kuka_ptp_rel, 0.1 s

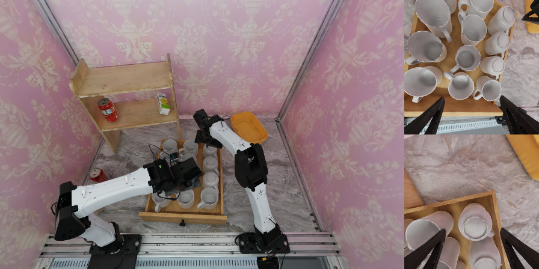R joints 30 127 115 -62 12 43, 448 -93 119, 33 -6 -94, -26 -96 -3, 94. L joints -64 90 80 -62 -16 -75, 191 18 189, 39 -14 -91, 18 -96 23, 94. Camera -125 -55 890, 63 0 -77, 0 -100 -1

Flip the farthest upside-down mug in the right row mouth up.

R: PTP_REL {A1 0.03, A2 0.10, A3 -0.49, A4 0.34, A5 0.02, A6 -0.02}
R: GRIP(94.8)
L: PTP_REL {A1 0.33, A2 -0.14, A3 -0.18, A4 0.11, A5 0.27, A6 0.09}
L: GRIP(94.4)
